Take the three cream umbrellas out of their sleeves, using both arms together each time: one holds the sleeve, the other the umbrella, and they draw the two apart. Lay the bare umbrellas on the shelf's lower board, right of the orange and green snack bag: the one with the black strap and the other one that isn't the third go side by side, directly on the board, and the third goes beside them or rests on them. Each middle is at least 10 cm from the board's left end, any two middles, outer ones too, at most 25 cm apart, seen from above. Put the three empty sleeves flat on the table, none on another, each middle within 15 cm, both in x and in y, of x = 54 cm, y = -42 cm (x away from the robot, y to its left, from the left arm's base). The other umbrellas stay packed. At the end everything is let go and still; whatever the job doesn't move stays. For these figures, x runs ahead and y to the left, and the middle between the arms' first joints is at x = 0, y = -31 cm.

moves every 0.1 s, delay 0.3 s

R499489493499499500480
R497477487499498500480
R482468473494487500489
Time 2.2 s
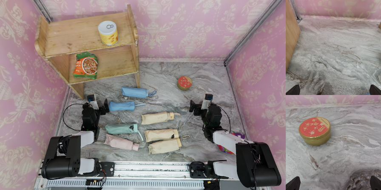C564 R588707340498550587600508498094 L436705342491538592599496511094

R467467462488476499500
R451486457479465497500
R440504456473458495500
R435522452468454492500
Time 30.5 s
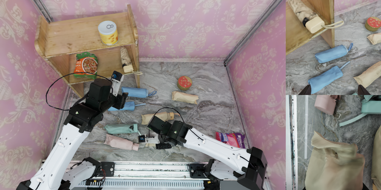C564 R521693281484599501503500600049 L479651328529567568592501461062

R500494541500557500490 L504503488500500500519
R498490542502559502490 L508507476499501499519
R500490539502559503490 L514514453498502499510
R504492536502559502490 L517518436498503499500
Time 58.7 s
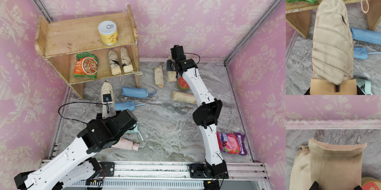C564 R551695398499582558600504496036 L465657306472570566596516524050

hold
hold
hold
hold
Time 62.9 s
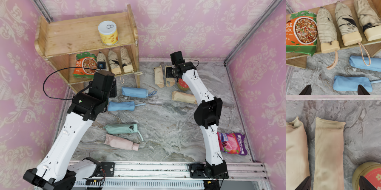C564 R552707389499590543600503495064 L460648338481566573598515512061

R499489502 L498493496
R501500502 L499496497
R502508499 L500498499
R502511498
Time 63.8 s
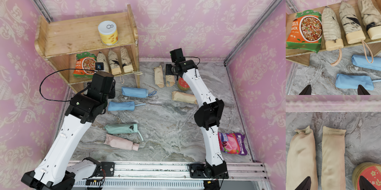C564 R550698390499588548600504496064 L458646336479566572598515515061

R501509500
R501508500
R501508500
R501506500
R501504500
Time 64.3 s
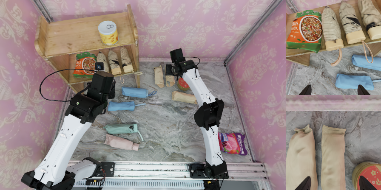C564 R550699390499588548600503496064 L458646336479566572598515515061

hold
hold
hold
hold
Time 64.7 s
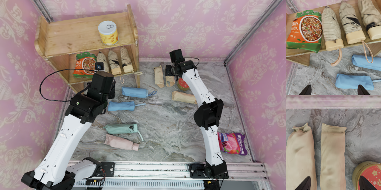C564 R551701389499588547600503496064 L458646336479566572598515515061

hold
hold
hold
hold
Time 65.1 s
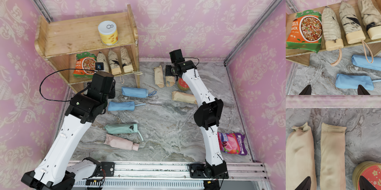C564 R551701389500589546600503496064 L458646336479566572598515515061

hold
hold
hold
hold
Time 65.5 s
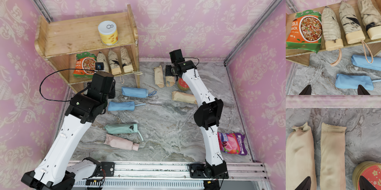C564 R551701389500589546600503496064 L458646336479566572598515515061

hold
hold
hold
hold
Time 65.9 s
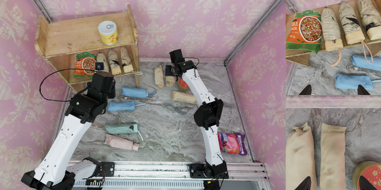C564 R551701389500588547600503496064 L458646336479566573598515515061

done
